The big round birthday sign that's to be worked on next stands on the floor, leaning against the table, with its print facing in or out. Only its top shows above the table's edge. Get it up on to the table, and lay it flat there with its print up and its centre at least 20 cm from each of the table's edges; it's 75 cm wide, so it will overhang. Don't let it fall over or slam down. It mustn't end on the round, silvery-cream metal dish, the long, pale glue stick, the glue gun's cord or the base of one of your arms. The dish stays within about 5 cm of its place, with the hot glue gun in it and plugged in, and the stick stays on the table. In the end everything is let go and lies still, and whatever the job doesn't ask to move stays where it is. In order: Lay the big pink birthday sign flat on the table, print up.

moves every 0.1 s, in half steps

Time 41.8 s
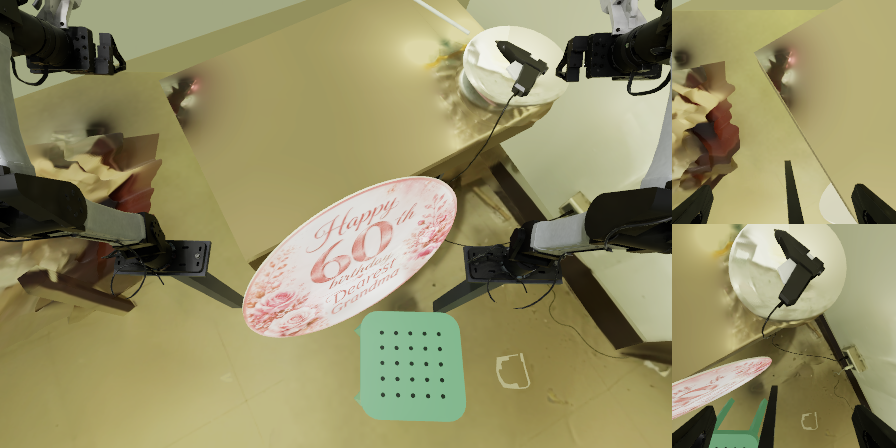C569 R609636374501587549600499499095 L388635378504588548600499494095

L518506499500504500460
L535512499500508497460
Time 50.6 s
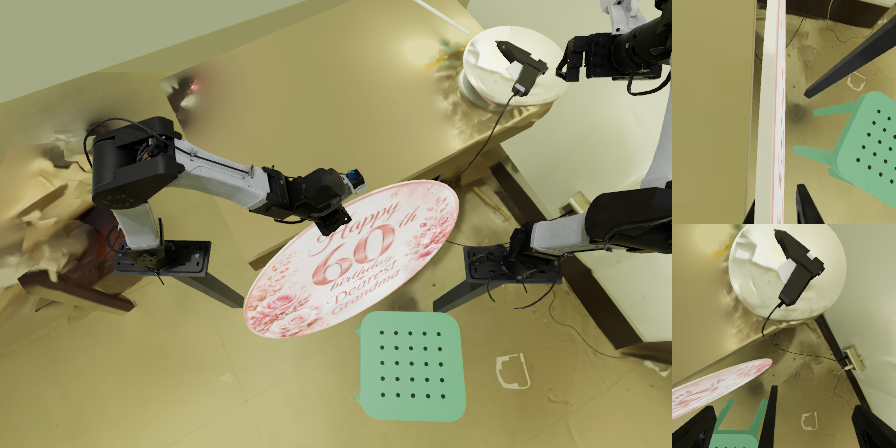C569 R609636374501587549600499499095 L503710332558581513547480414020

hold
hold
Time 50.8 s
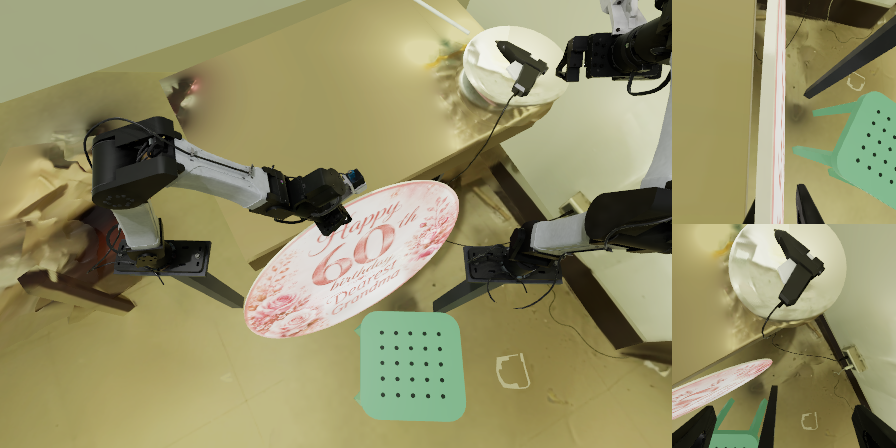C569 R609636374501587549600499499095 L503710332558581513547480414020

L501500499500500500480
L501500499500500500480
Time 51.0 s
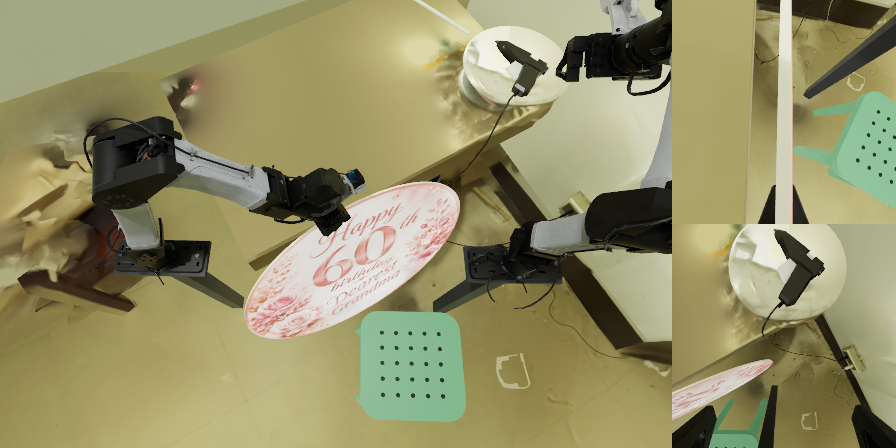C569 R609636374501587549600499499095 L503709332558581513547480414006

L500500500500500500494
L499500501500500500494
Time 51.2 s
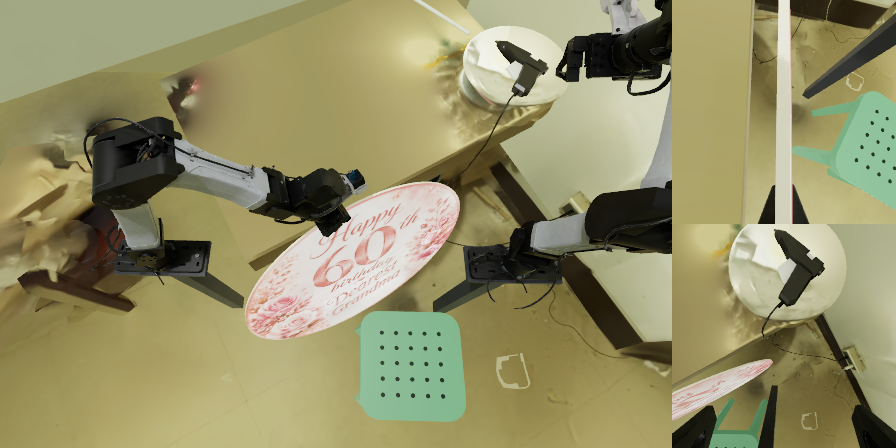C569 R609636374501587549600499499095 L504709332558581513547480414006

L499500501500500500494
L499494504
L497486506
L494464508
L493442510
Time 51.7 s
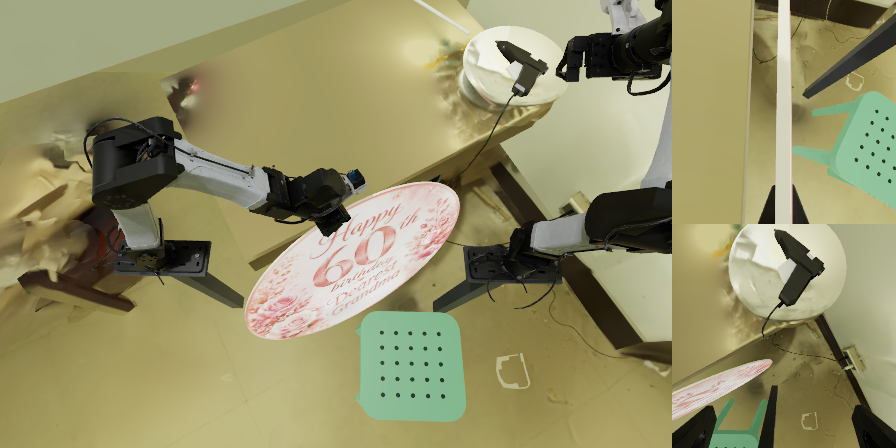C569 R609636374501587549600499499095 L503709332557581513547480414006

L492422511
L490404516
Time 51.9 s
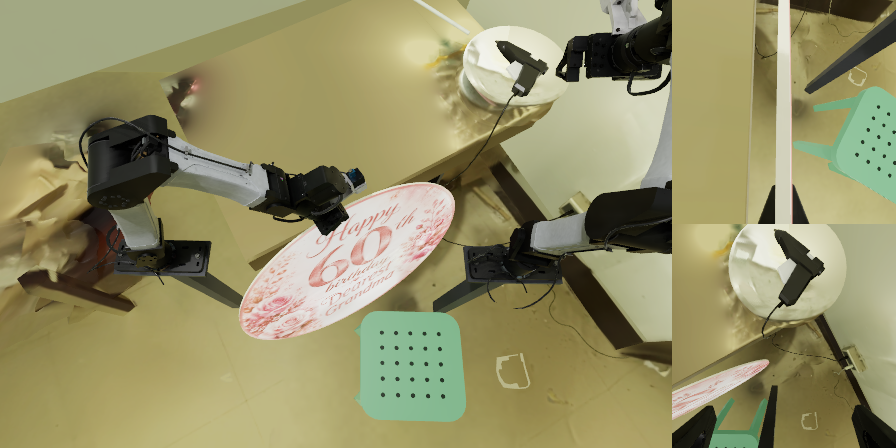C569 R609636374501587549600499499095 L502707332554583512548481414006

L497404517501500493494
L508408517501500487494
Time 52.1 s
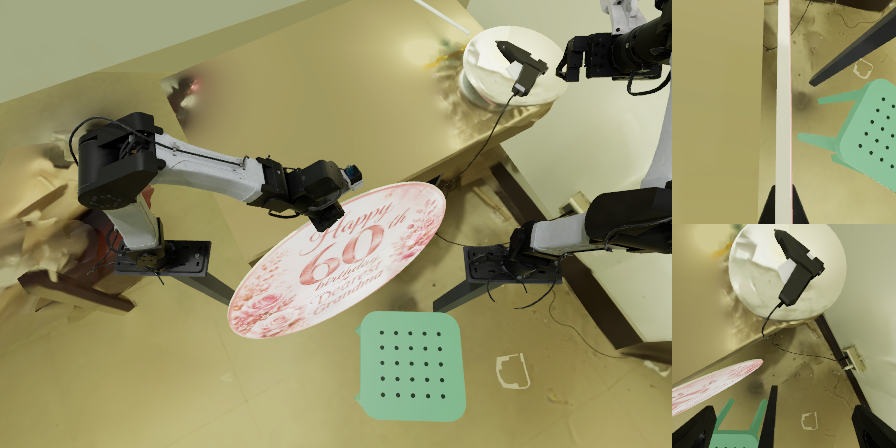C569 R609636374501587549600499499095 L499705333551585512548483414006

L523416514501500482494
L530424513503500477494
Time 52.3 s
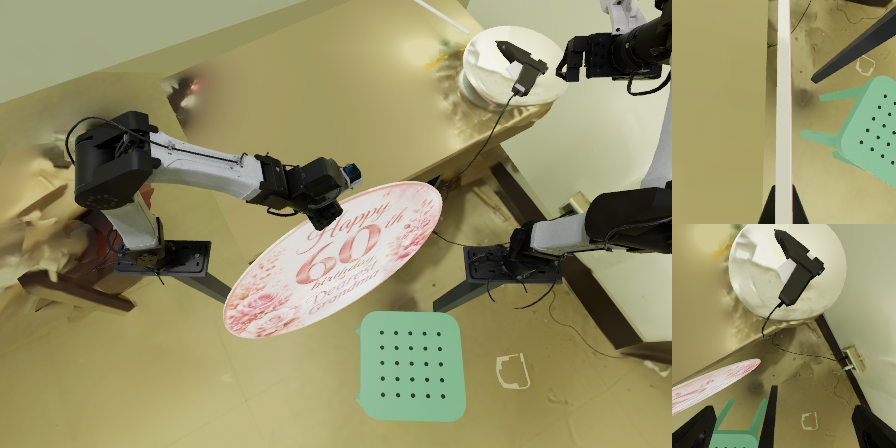C569 R609636374501587549600499499095 L498704333549587512549484414006

L531426511503500477494
L531428511503500475494
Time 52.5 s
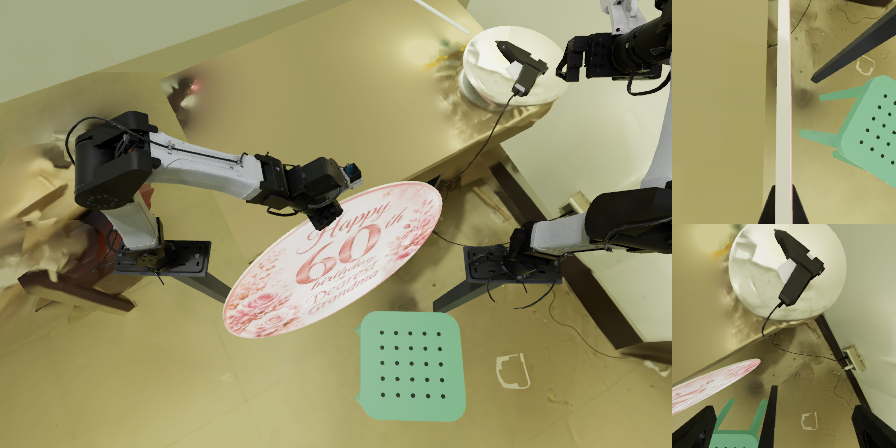C569 R609636374501587549600499499095 L498704333549587512549484414006

L531428511503500475494
L531428511503500475494
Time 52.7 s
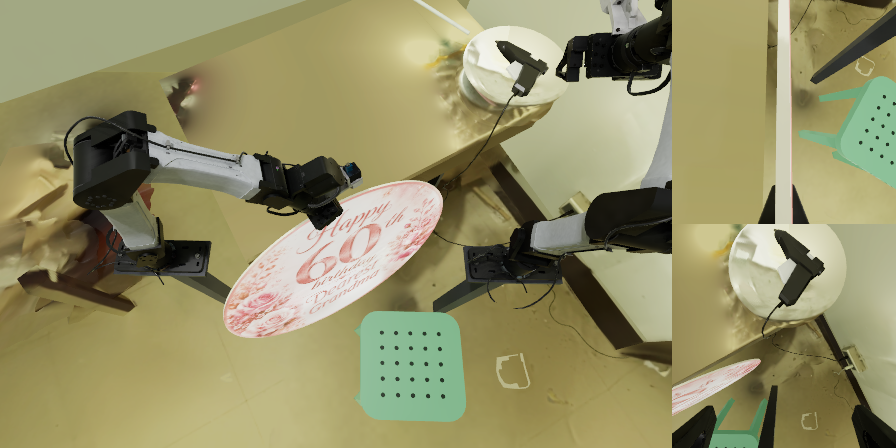C569 R609636374501587549600499499095 L498703333550586512549484414006

L531432511503500477494
L528448508501500482494
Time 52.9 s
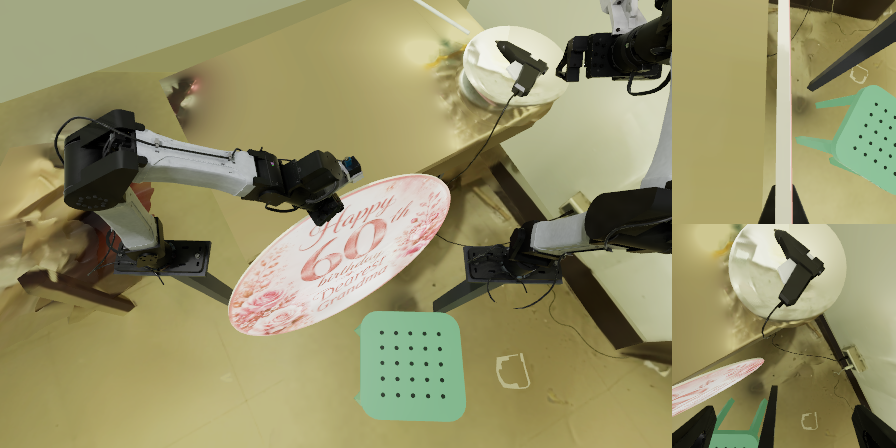C569 R609636374501587549600499499095 L499699334553584513548483414006

L523468503501500487494
L511490500500502494494
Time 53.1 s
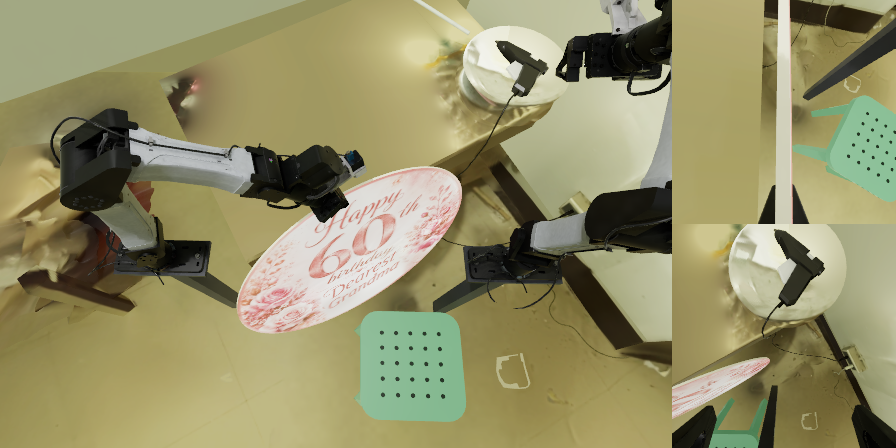C569 R609636374501587549600499499095 L502695335557581513547481414006

L500504497
L496510496
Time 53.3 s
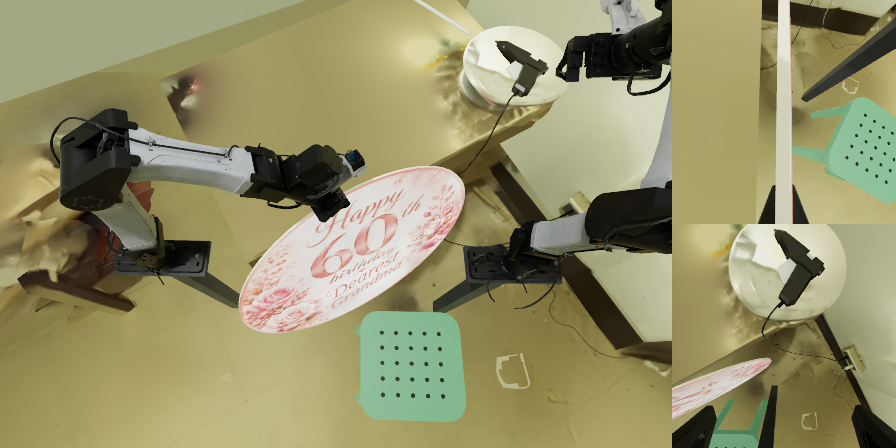C569 R609636374501587549600499499095 L503694335558580513546480414006

L494510497
L496510499
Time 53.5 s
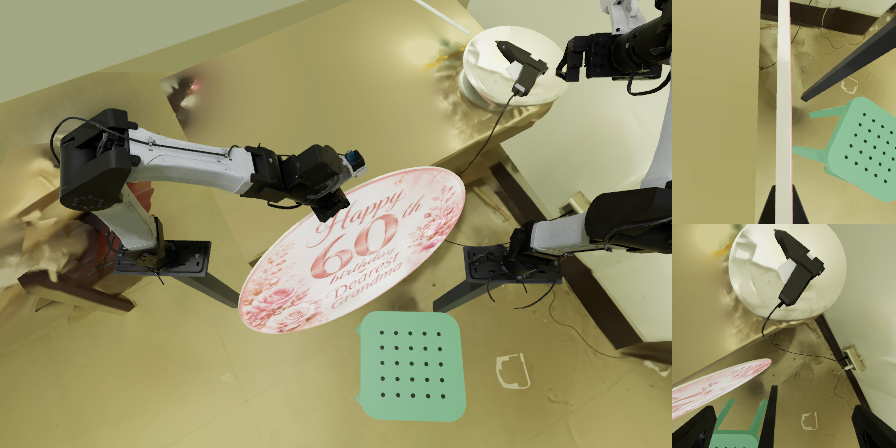C569 R609636374501587549600499499095 L503694335558580513546480414006

L496510499
L496510499
L496508499
L496508499
L497508500
L497508500
L497508500
L497506500
L496496499
L494486497500498500494
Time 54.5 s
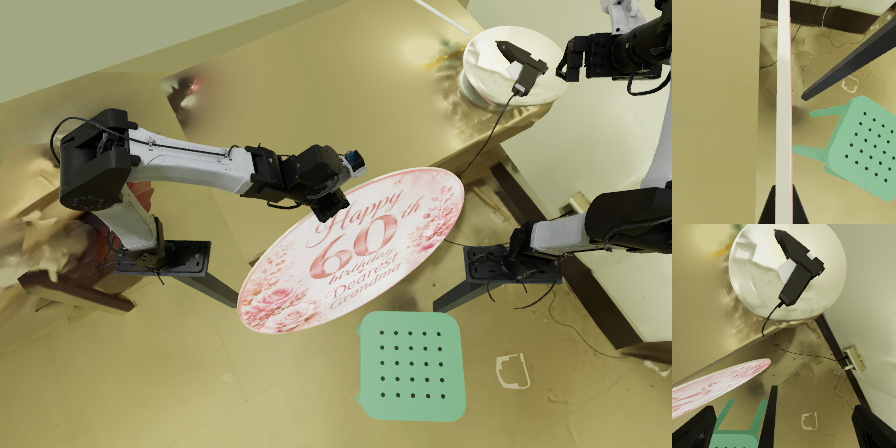C569 R609636374501587549600499499095 L502694334558581512546480414006

L490458496501496499494
L487428493501496496494
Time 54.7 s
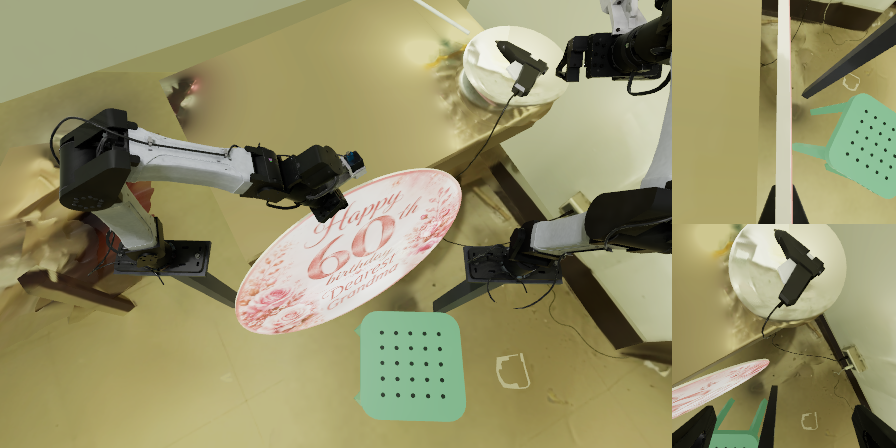C569 R609636374501587549600499499095 L501694334556582512547481414006

L480384494501494493494
L479348499501492487494
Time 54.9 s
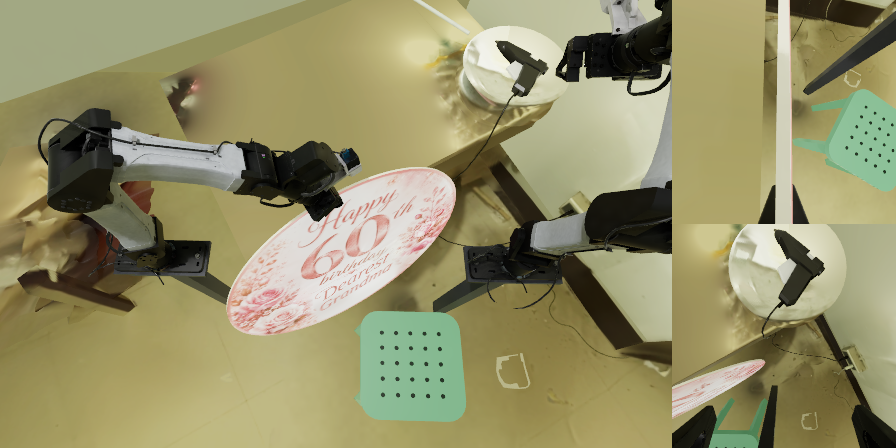C569 R609636374501587549600499499095 L498689334555583512547481414006

L479326501501494482494
L475322503501494479494
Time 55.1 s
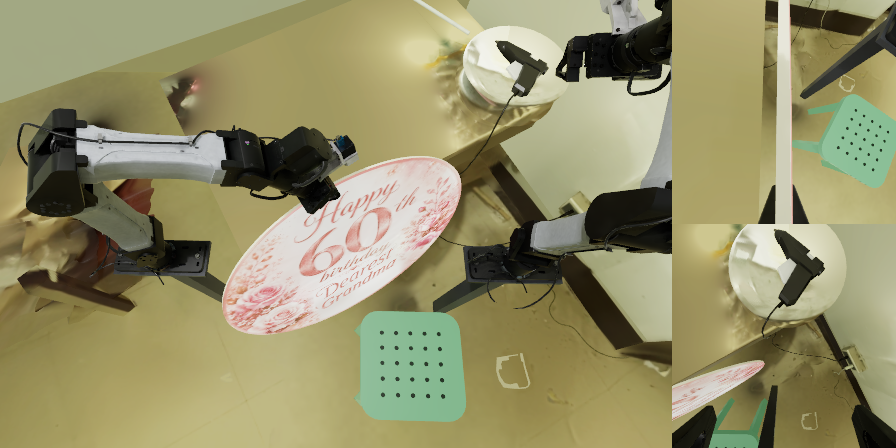C569 R609636374501587549600499499095 L497680333557581513547480414006

L466332503501496479494
L453344504500496483494
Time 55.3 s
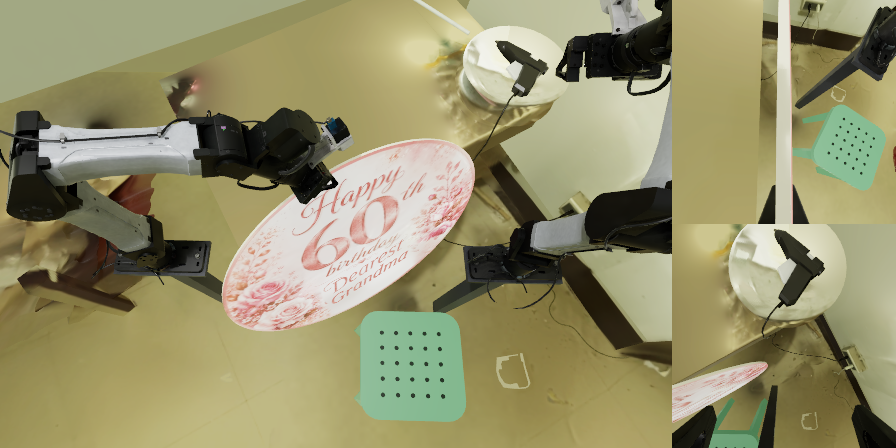C569 R609636374501587549600499499095 L495664334563576515546478414006

L443356506499498487494
L438360506497500489494
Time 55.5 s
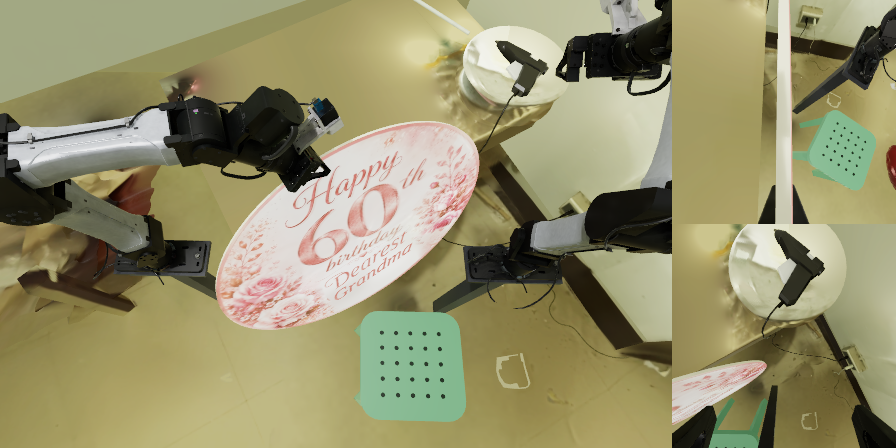C569 R609636374501587549600499499095 L492654335565574515547477415006

L435360503499502487494
L435356500500504483494
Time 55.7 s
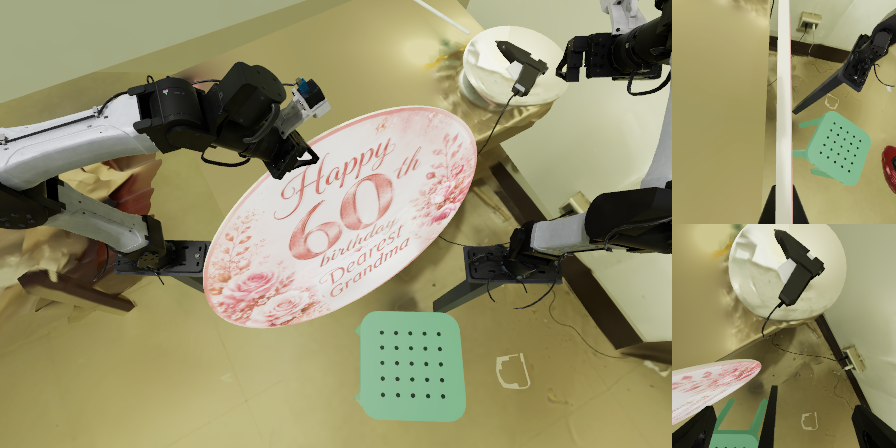C569 R609636374501587549600499499095 L487645336566573516547476415006

L434350499500504480494
L434348499500504475494
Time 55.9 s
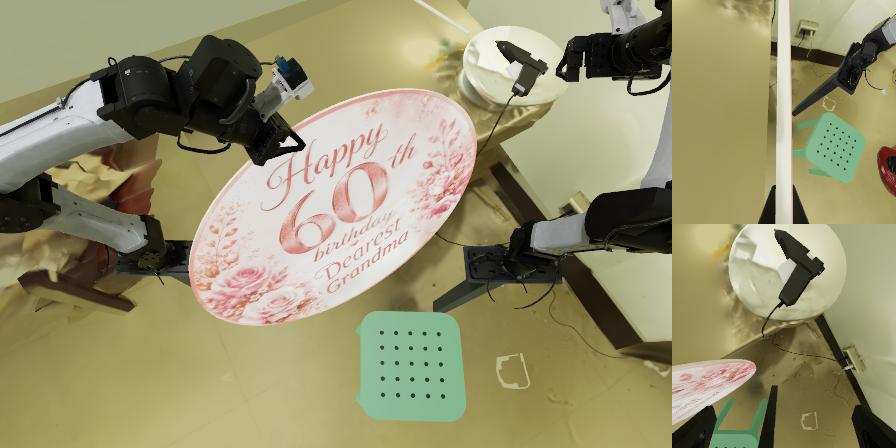C569 R609636374501587549600499499095 L482635337568572516547474415006

L432348500499504473494
L431352501499504470494
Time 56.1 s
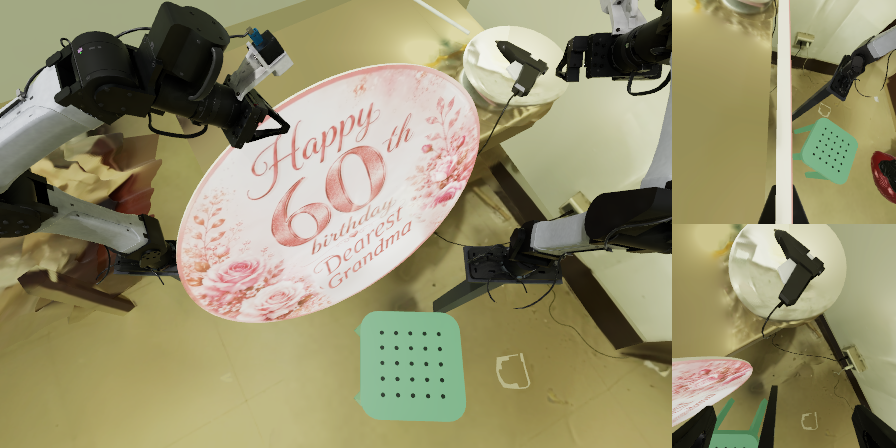C569 R609636374501587549600499499095 L476624339571568517547472416006

L428356504494502469494
L428362504492500466494
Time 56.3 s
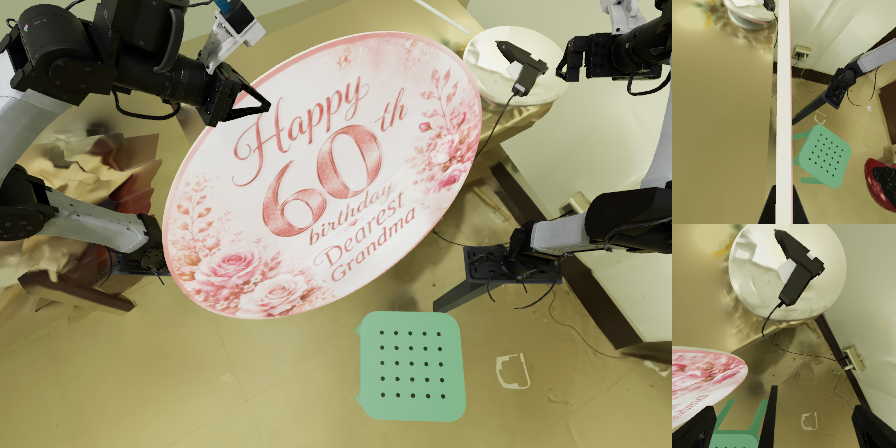C569 R609636374501587549600499499095 L470615342574564519548469418006

L424368508487496462494
L426374511484496459494
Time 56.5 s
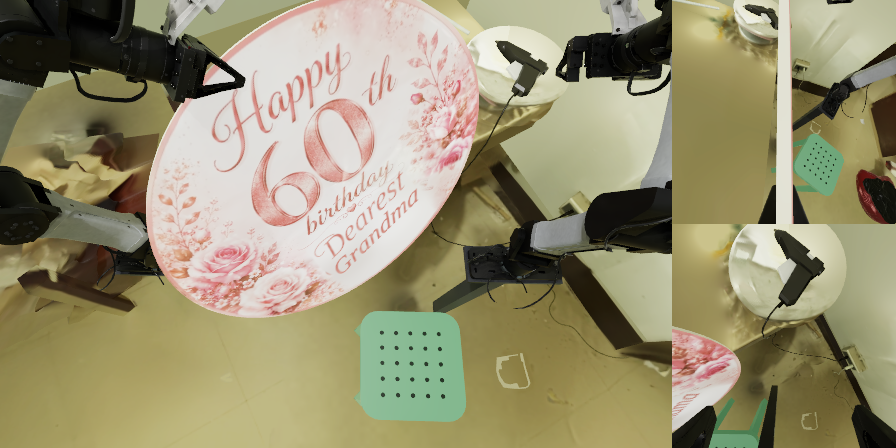C569 R609636374501587549600499499095 L462605345578559523551463422006

L438396514482496459494
L452414514482498462494
